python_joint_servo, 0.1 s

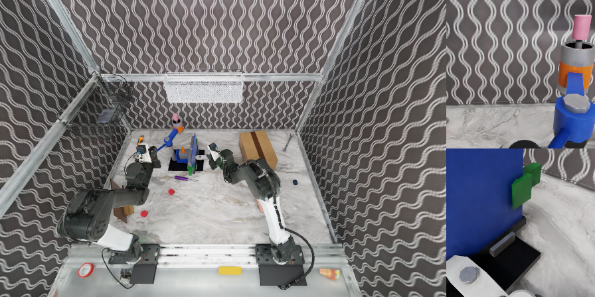R joints 30 131 68 45 -11 -4, 491 14 61, 71 63 -31, 66 -75 0, 18. L joints -5 89 26 64 -4 -1, 421 277 202, 100 -2 0, -2 -100 0, 20. Camera -105 -61 883, 62 0 -79, 0 -100 1
right.servo_j([0.519, 2.282, 1.184, 0.785, -0.198, -0.066])
right.gripper.move(0.018)
left.servo_j([-0.095, 1.556, 0.446, 1.120, -0.068, -0.010])
left.gripper.move(0.020)

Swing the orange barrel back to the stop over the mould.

right.servo_j([0.540, 2.266, 1.145, 0.725, -0.256, -0.068])
right.gripper.move(0.012)
left.servo_j([-0.094, 1.565, 0.432, 1.064, -0.057, -0.017])
left.gripper.move(0.014)
